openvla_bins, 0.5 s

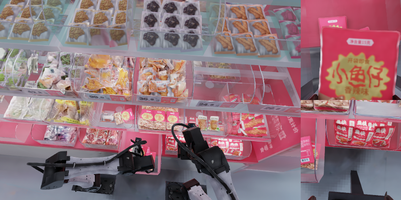R 170 225 729, -2 15 99, 100 1 1, 66. L -67 312 853, 9 13 99, 99 11 -11, 71. Camera 1065, 2 -57 -82

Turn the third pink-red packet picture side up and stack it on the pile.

92 145 143 124 129 126 183 86 108 111 123 128 139 195
